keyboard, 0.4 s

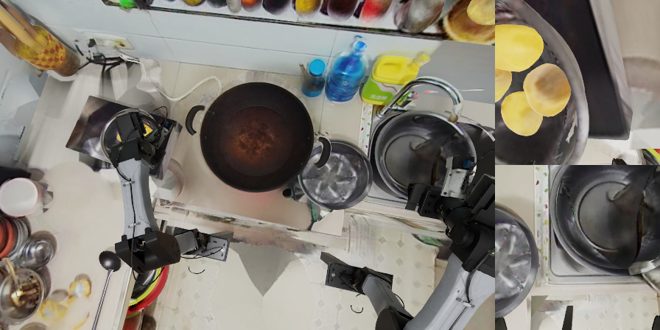R 380 728 73, 11 87 48, 98 -1 -20, 92. L -408 865 227, -32 92 22, 75 39 -54, 44. Camera 1042, -9 98 20, 100 10 0

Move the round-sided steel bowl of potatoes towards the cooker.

L> a8 f36 w6 x9
